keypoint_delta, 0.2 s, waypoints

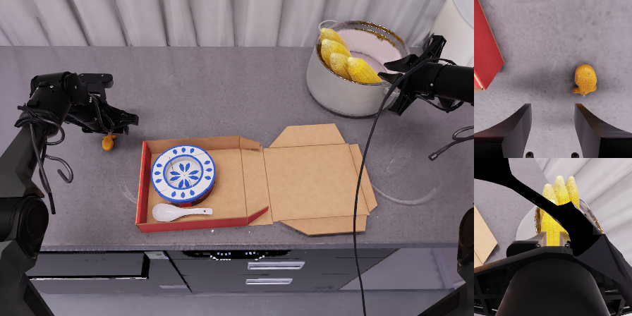R 324 499 522, -41 54 74, 48 -56 67, 17. L -292 638 471, 8 95 31, -100 6 7, 44. Camera 711, 0 85 52, 100 0 0

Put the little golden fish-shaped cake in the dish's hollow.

R500500500502497503498503497 L480514505482499484473506503
